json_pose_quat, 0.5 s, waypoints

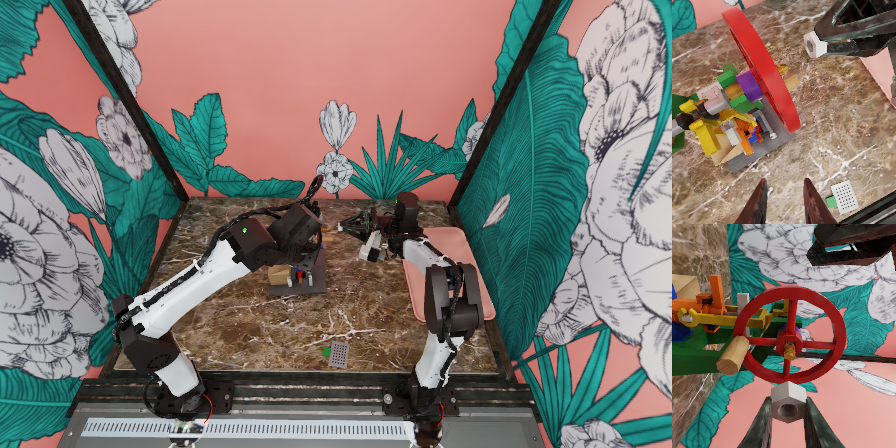R 393 -91 263, -5 100 0, -7 0 100, 22. L 286 5 289, 52 -25 -82, -43 -90 1, 28. Camera -122 -60 910, 63 -1 -78, 1 -100 2
{"right": {"position": [0.393, -0.091, 0.263], "rotation": [0.007, -0.040, 0.707, 0.706], "gripper": 0.022}, "left": {"position": [0.286, 0.005, 0.289], "rotation": [0.070, 0.930, -0.209, 0.295], "gripper": 0.028}}

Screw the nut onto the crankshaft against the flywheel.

{"right": {"position": [0.384, -0.068, 0.264], "rotation": [0.001, -0.052, 0.704, 0.709], "gripper": 0.000}, "left": {"position": [0.286, 0.004, 0.289], "rotation": [0.069, 0.930, -0.209, 0.295], "gripper": 0.027}}
